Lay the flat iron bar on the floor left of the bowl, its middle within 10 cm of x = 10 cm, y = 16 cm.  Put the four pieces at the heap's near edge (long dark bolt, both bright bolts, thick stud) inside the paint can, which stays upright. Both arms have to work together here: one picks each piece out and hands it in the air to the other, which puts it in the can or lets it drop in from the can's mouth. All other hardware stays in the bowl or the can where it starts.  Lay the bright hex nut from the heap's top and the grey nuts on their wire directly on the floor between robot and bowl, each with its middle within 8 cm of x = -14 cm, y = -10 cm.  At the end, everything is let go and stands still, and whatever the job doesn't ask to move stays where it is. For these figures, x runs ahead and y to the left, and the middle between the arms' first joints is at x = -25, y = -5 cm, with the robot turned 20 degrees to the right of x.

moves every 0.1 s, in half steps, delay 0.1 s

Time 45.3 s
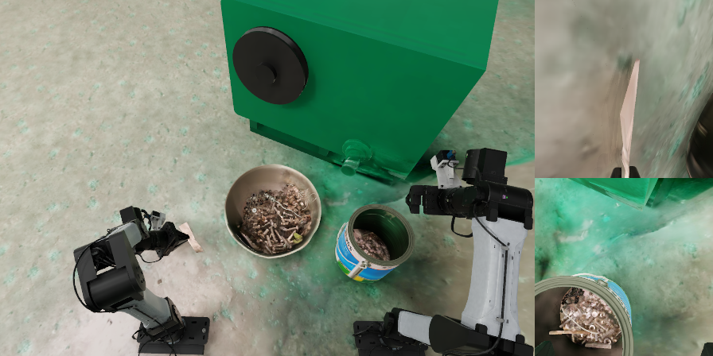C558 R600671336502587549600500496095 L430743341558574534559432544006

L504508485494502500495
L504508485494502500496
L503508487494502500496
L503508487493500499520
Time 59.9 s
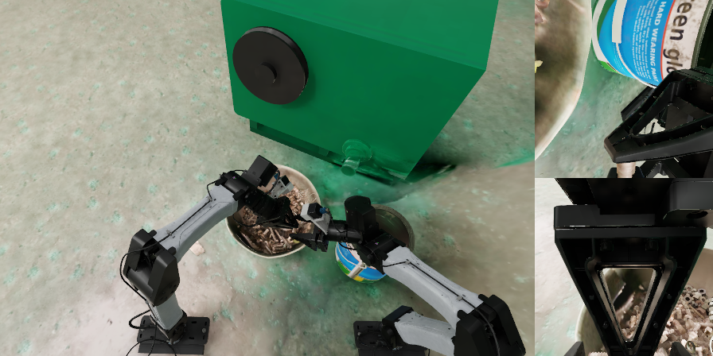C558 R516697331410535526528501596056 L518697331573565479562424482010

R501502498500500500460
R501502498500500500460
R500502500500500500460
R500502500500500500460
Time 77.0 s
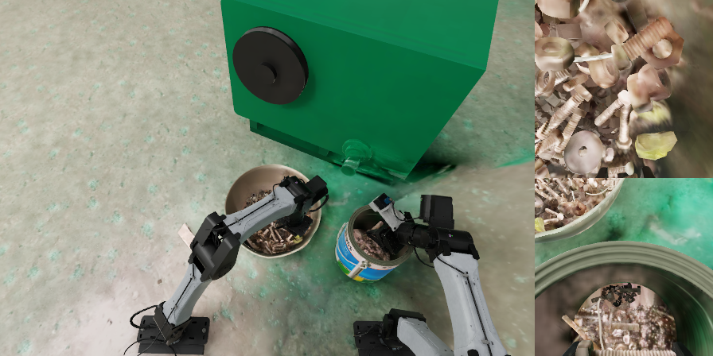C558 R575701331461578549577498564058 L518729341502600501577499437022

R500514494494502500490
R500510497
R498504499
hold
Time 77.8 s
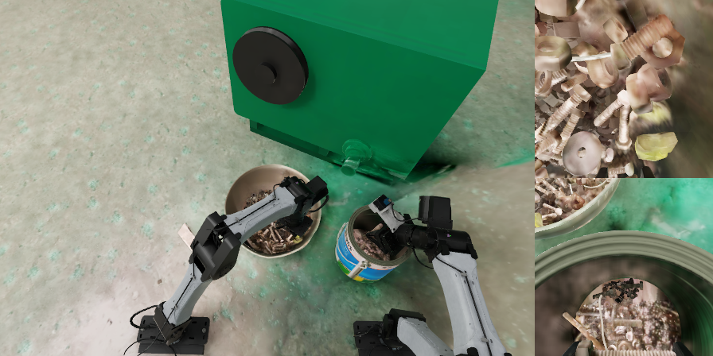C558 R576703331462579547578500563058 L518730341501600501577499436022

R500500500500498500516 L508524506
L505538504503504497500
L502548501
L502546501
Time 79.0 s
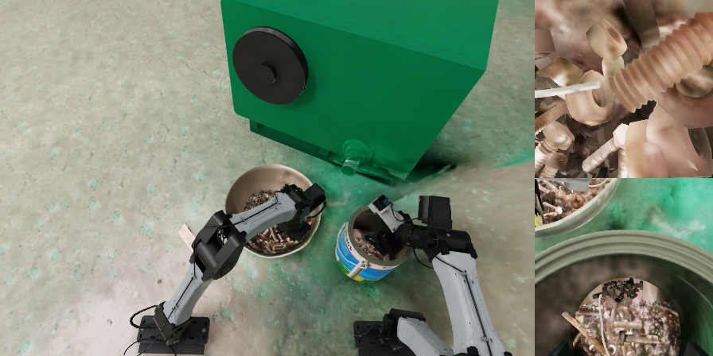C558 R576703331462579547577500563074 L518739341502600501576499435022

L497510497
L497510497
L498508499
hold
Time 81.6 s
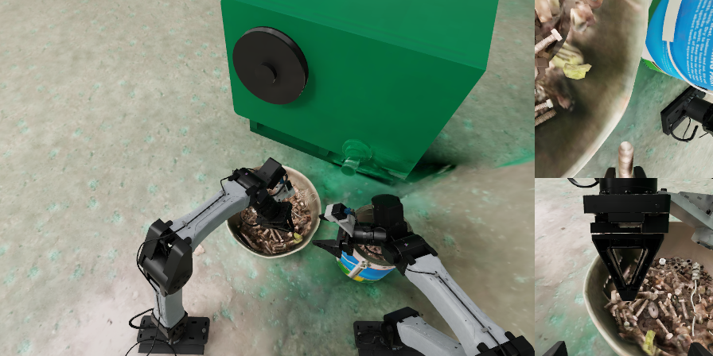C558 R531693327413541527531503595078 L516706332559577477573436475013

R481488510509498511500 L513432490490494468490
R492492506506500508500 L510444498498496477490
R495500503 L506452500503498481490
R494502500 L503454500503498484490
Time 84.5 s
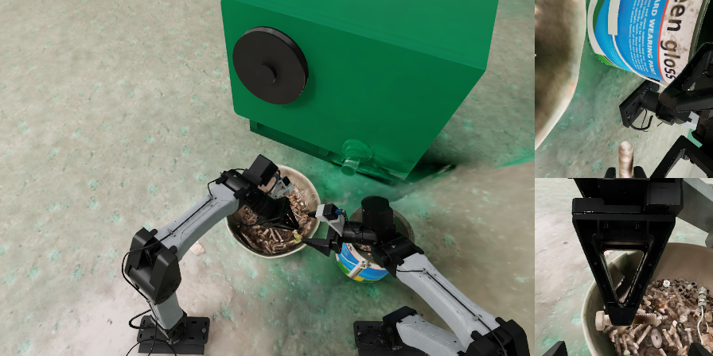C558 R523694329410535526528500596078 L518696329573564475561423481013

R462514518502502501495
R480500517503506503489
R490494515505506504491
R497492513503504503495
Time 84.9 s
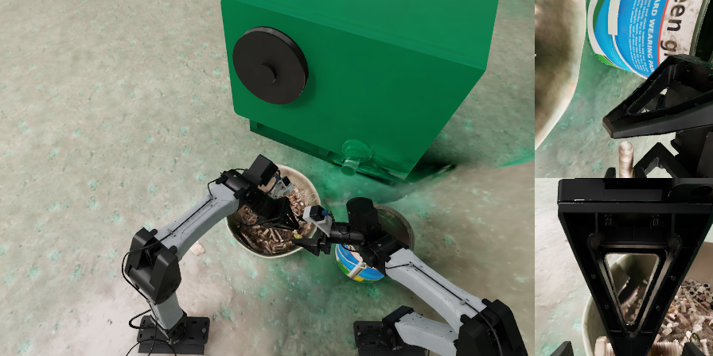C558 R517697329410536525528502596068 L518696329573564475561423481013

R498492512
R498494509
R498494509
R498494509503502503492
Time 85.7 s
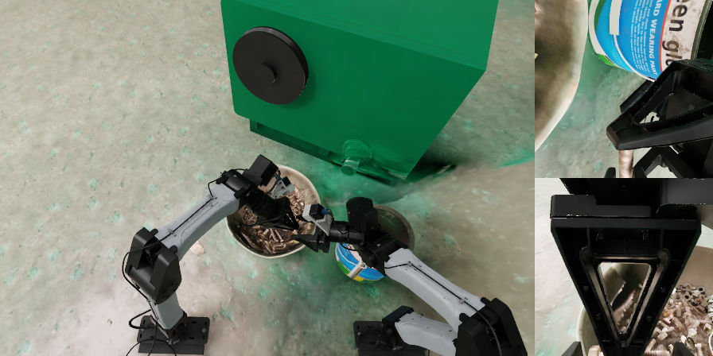C558 R517697330410535527529501596059 L518696329572564475562424482013

hold
hold
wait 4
R500500500500500500460
R500500500500500500460
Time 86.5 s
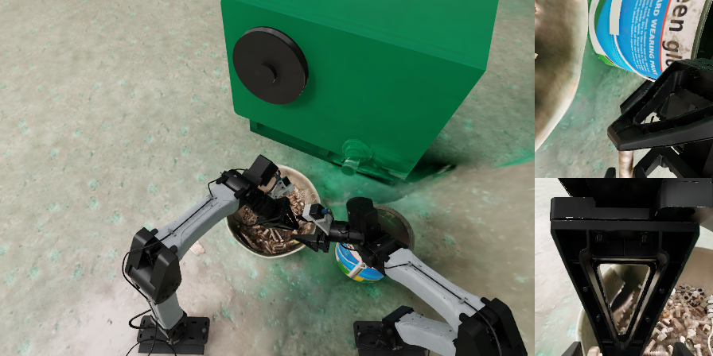C558 R517696330410535527529500596052 L518696329572564475562424482013

R500500500498500499460
R500500500500500500460
R500500500500500500460
hold
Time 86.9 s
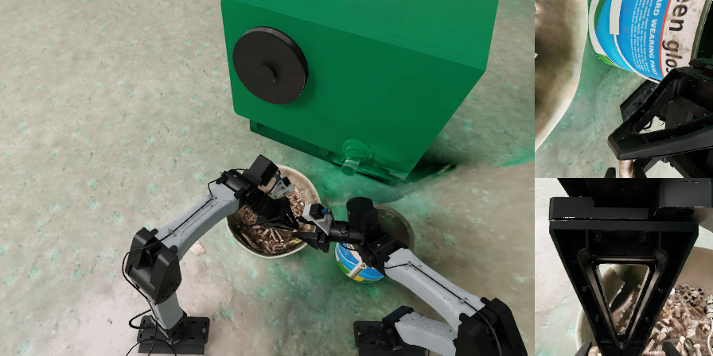C558 R517696331410535527529500596045 L518696329572564475562424482013

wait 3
L500500500500500500515
L500500500500500500515
L500500500500500500512
hold
hold
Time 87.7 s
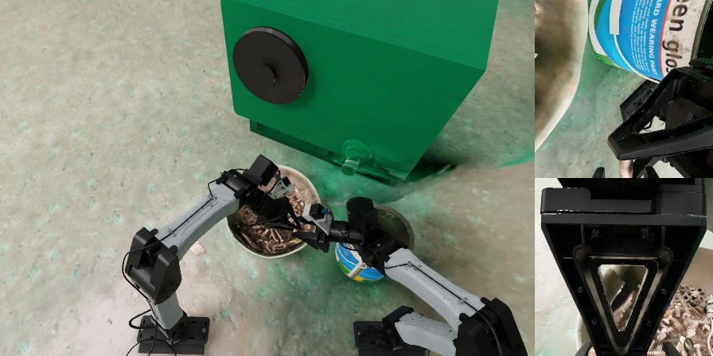C558 R517696331410535527529500596045 L518696329572564475562424482026

hold
L487498500503504503500
L473496501506506505500
R513512487492498494490 L466500516522518511500
R526522478486498488490 L463502534540526515500
R564510473481506482490 L477528546562544523500
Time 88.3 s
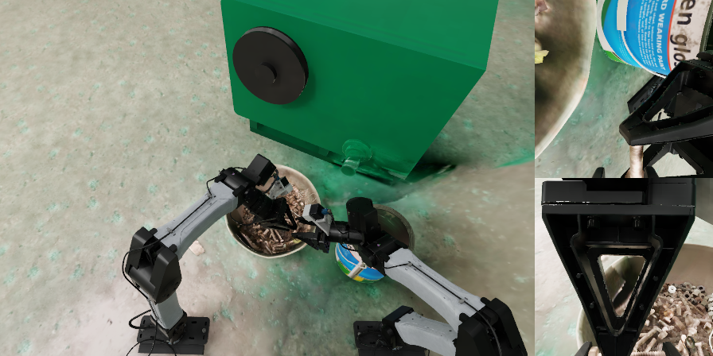C558 R517698330411537527529502596045 L515697330569568475563426475026

R600488474483514480490 L487558547574556530500
R627464479485522474490 L497580544584566537500
R636456478482524469490 L505588544589574540500
R642462483477530465490 L513580547594576540495
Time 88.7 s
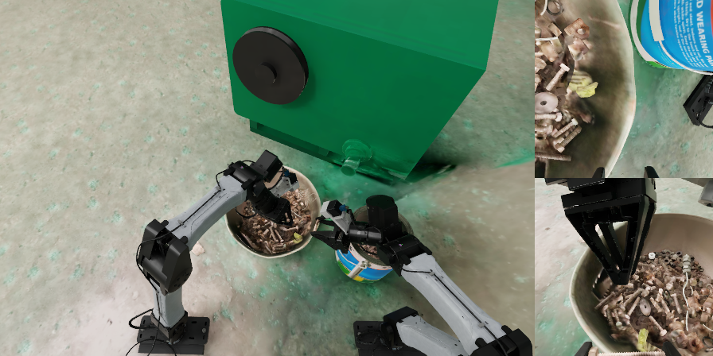C558 R534694331419546536542504591045 L514706337553583484560450438026

R649472487474536463490 L514574558597576537494
R642508486472538461490 L510578553591572535494
R632538486472538461490 L508586543584568537500
R612586479467534465490 L506570534565552528500
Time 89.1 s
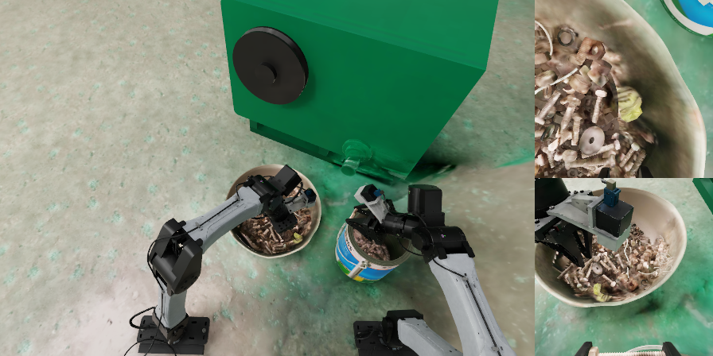C558 R557686334438560550563501578045 L516719340534594504534492406019

R602608478466532466490 L508548528550538521500
R573596478472524474490 L510518529535522508500
R552580478477516481490 L509504526522512502500
R528544485487508487490 L509498518514506499500
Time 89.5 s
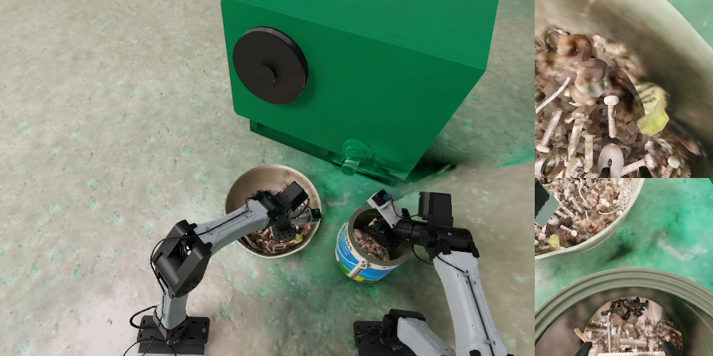C558 R572699332457576549576501565045 L516727342526595518514515402019

R515524489494502492490 L507496511508502499500
R506514490 L505498507
R503512490 L505500504
R501510490 L504500501
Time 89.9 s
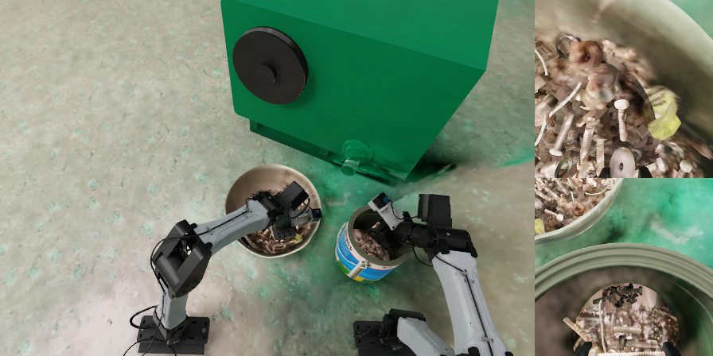C558 R575702332461579548578500563045 L516727344526594522513519403019

R501510490
R499508492
R501504493
R500500494
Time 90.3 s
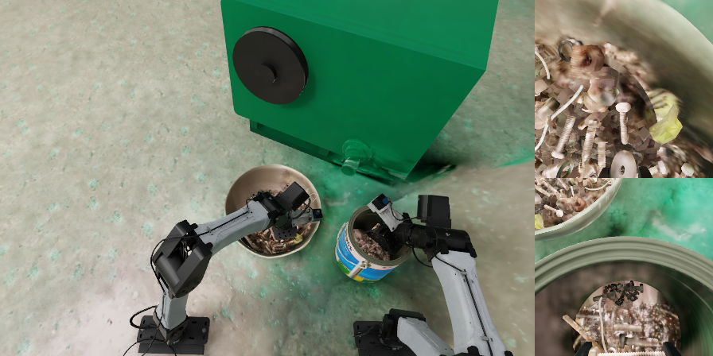C558 R575703331461579547577500564045 L517727344526594523512520403019

R500500494
R498498496
hold
hold
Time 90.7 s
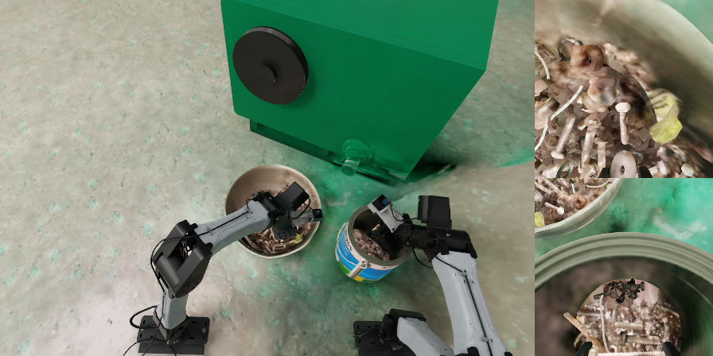C558 R575703330461579547577500564045 L517727344526594523512520403019

hold
hold
R499500502500500503518 L503502503
R499500502500500503518 L508506506501500498500
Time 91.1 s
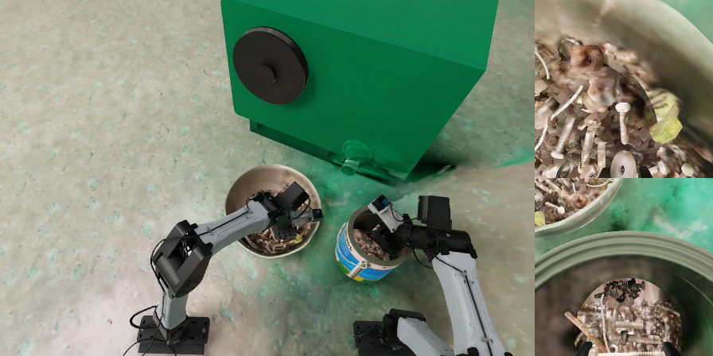C558 R575703330461580547577500564045 L517727344526594523512520403019

R499500502500500503516 L511518509
L514528512
L514540512
L514544512
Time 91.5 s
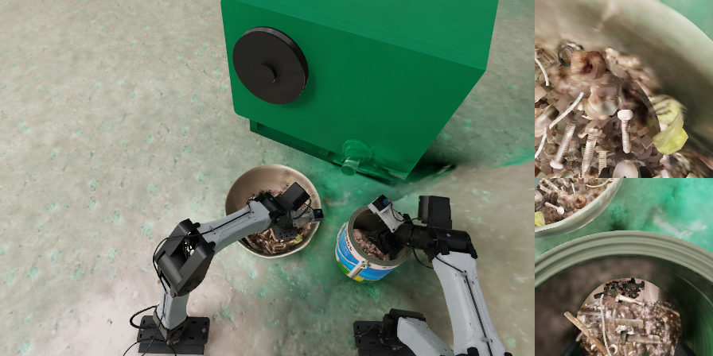C558 R575703330461579547577500563061 L518729345527594523512520403019

L512538510
L512532510
L512526510
L511524509
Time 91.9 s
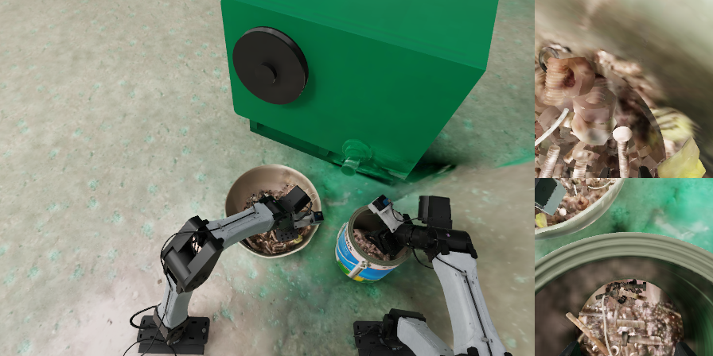C558 R575703330460579547577501564061 L519735346526594523512520403019

L509520508
L506518505
L505512504
L503508503
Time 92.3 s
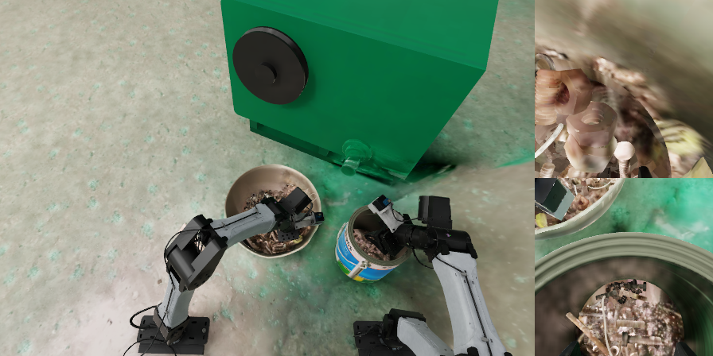C558 R575703330460579547577501564061 L520738347527594523512520403019

L502506501
L502506501
L500506500
L499506502
L499506502
L500506500
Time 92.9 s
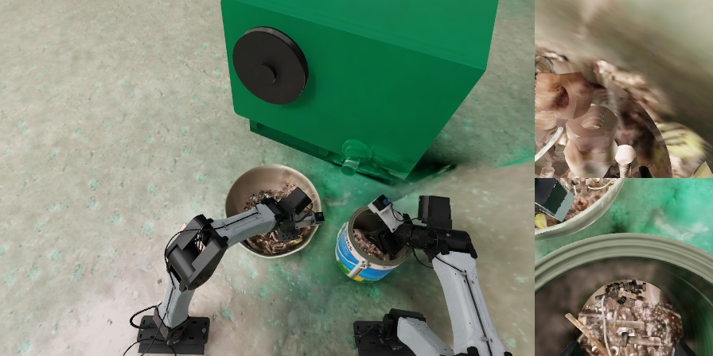C558 R575703330460579547577501564061 L520738347527593523512521403019

hold
hold
hold
L499500502499500502481
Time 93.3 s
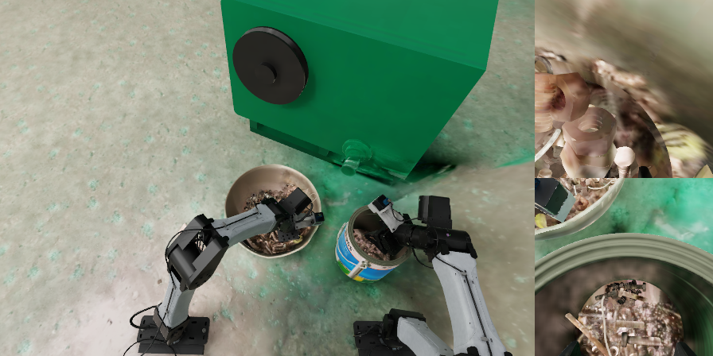C558 R575703330460579547577501564061 L520739347527593523512520403019

L500500500499500502481
L500500500499500502491
L500500500499500502491
L500500500499500502491
L493492489492496501491
L487484476484492500491
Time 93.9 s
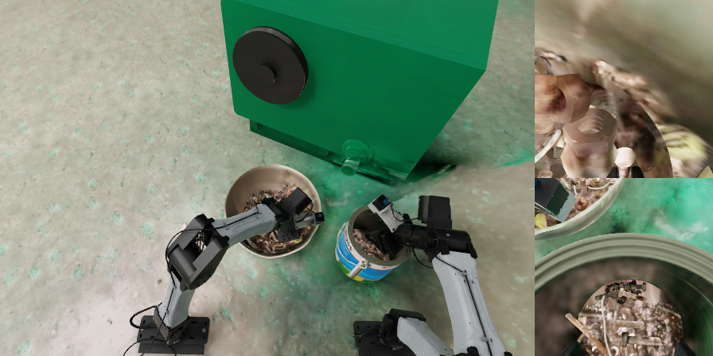C558 R575703330460579547577501564061 L520739347527594523512520403010

R483484496502494507500 L488454464472478490491
R467470493504486514500 L489424454460466479491
R439430498516474524507 L495392454444448464491
R420390506527466530507 L506362458439434451491
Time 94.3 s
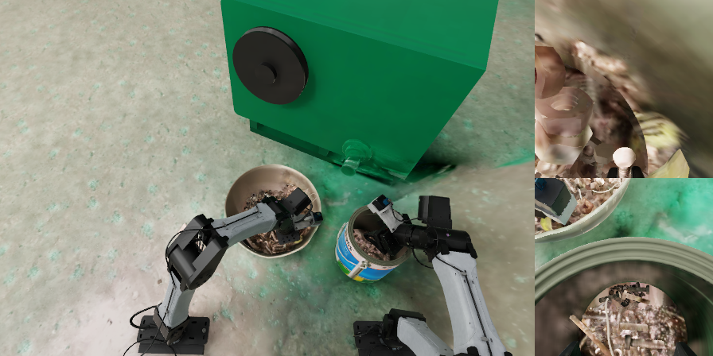C558 R573702330457577546576503565063 L519738342526596513522507403010

R395380513537458536507 L510342466433422443491
R379390513540454539500 L511342462427418441491
R361434504538452542500 L512350458424418441491
R351458500539452543500 L512354458421418442491
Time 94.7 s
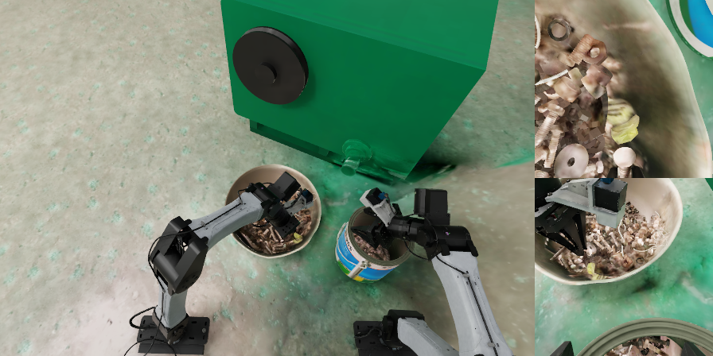C558 R558689332436562546560503580070 L519721339545589498555471422010

R348494485531452541500 L505360454424424444491
R351506482526454540500 L499370452428430445491
R386500490521466534500 L497392461446446455491
R416492500518476525500 L500408472461462462491
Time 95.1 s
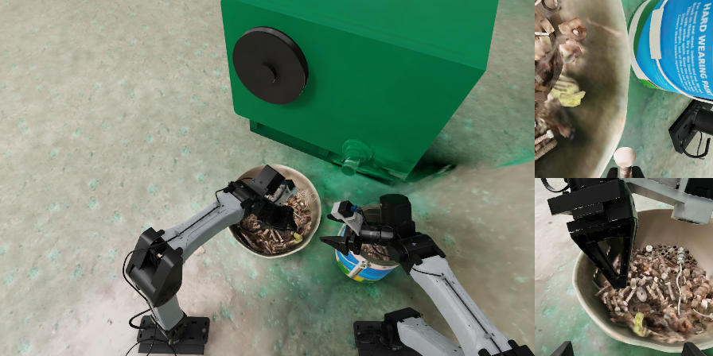C558 R535694328416545531536504593070 L518707333565575491568436464010

R455476510516488518500 L506430487479478472491
R475468511513494513500 L505450494490488481491
R485474503509496508500 L503460497496494486491
R489482501506498505500 L500462497500498487491
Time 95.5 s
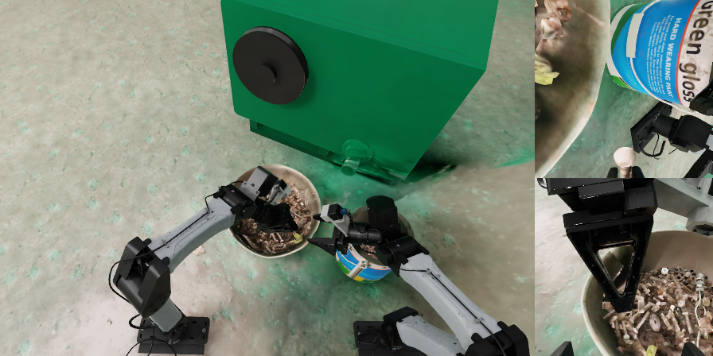C558 R528695328411537527530502595070 L518701331573568491566427482010

R490486499505498504500 L498464496503500487491
R491488498 L497464497505500488491
R494490498 L497468497506500490491
R496494499 L498474499506500492491
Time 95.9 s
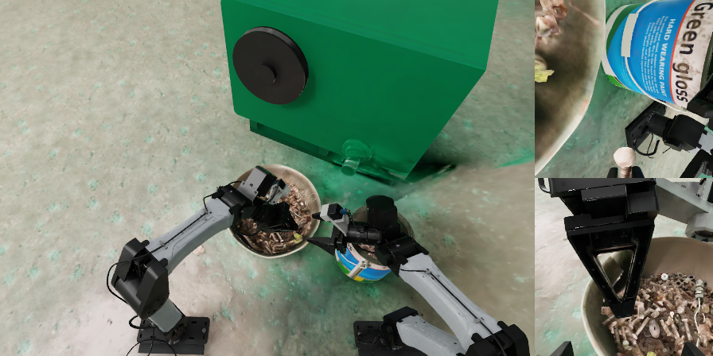C558 R527693328411536527529501596070 L518699331575566491564425483010

R498496499 L500488500
R500496500
L500506500
L500506500
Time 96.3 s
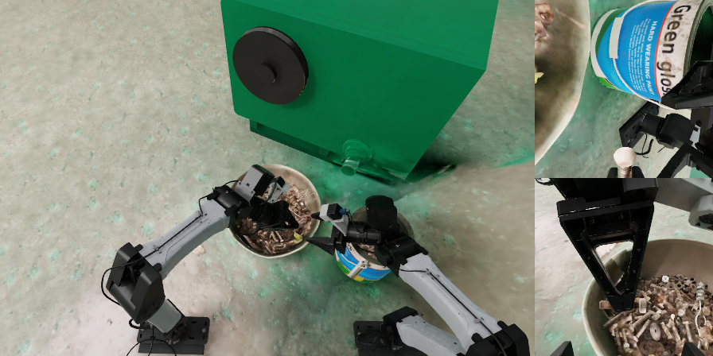C558 R527693328410535527529501596070 L518696330577564493562424481010

L500506500
L500504500
L500504500
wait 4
R491498508502504501500
R482498516504506501500
R460508516504504501500
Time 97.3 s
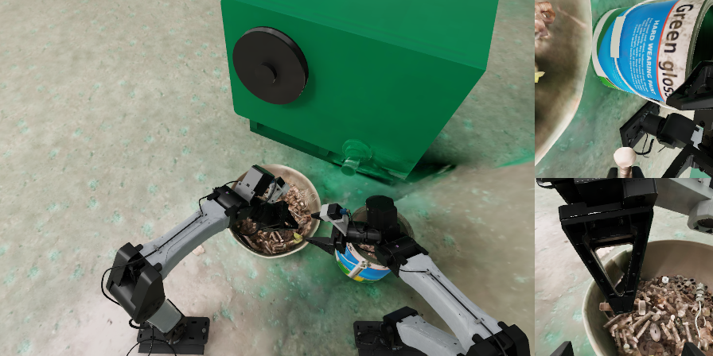C558 R526692328410534527529501596070 L518696330577564493562424482010

R445524519500502500500
R449532517497504497495
R462530518497506497495
R482516516498508499488
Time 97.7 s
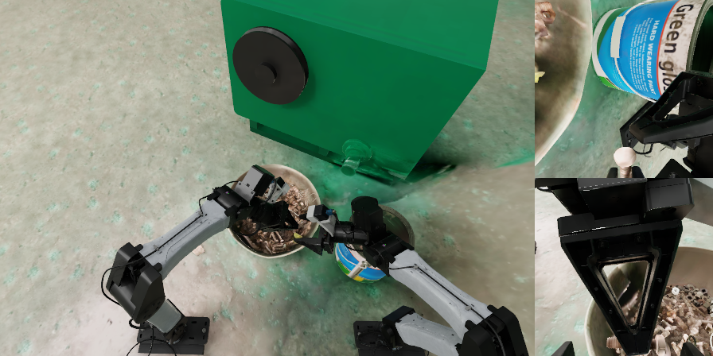C558 R518695328409535524526501597068 L518696330577564493562424482010

R493512515500506500491
R500512513498506499495
R499514510
R501514508
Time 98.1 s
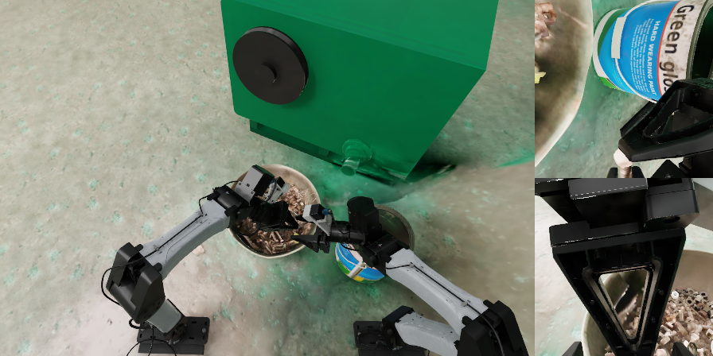C558 R516695329409534525527500596058 L518696330576564493562424482010

R501514508
R499512507498504499492
R500510503498502499492
R500506500
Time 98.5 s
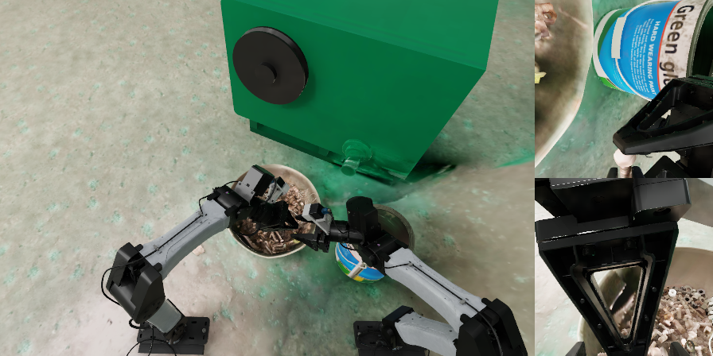C558 R517696330410535527529501596052 L518696330576564493562424482010

hold
hold
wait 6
R500500500500500500460
R500500500500500500460
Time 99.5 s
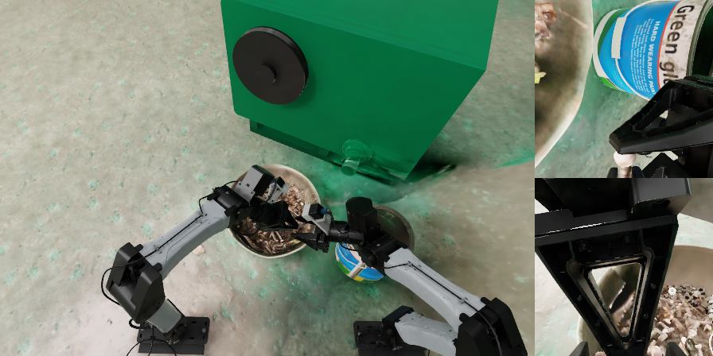C558 R517696330410535527529501596043 L518696330576564493562424482010

R500500500500500500465
R500500500500500500465
R500500500500500500465
hold
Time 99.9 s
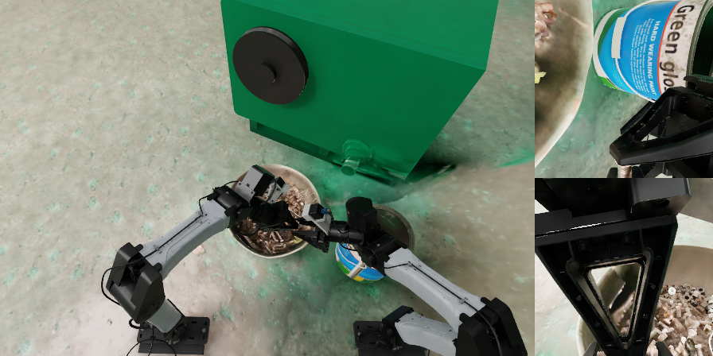C558 R517696330410535527529501596036 L518696330576564493562424482010

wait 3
L500500503500500500519
L500500503500500500519
L500500500500502500515
hold
hold
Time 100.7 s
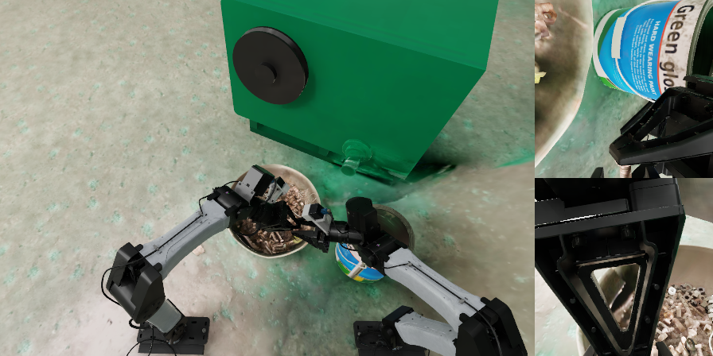C558 R517696330410535527529501596036 L518696330576564493562424482027

hold
L485498493500506503500
L470496486499510507500
R513510490494498495490 L447500495507520516500
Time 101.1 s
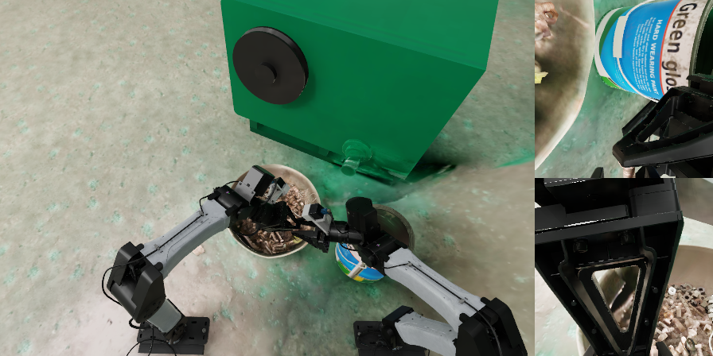C558 R517696330410535527529501596036 L518697330575565492563425481027

R526522478488498490490 L432498506515530523500
R569516477483508483490 L422524537525548539500
R606502477482516477490 L417554556530562551500
R636486481482526472490 L415580567535576564500
